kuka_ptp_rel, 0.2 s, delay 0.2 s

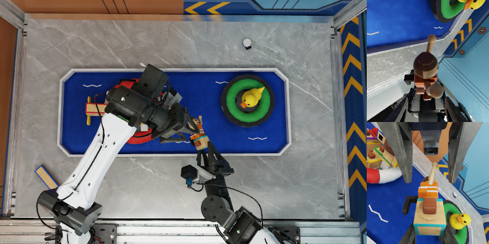R joints 54 75 30 20 38 -24, 294 -78 158, 92 21 -32, 37 -70 61, 31. L joints -29 129 126 -82 53 -44, 334 -29 189, -33 -73 -60, 37 -69 63, 50. Camera 301 -10 860, 10 -1 -100, 1 -100 1

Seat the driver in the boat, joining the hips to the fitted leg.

R: GRIP(0.0)
L: PTP_REL {A1 -1.21, A2 -0.73, A3 -2.53, A4 3.23, A5 -0.29, A6 -1.81}
L: GRIP(49.6)
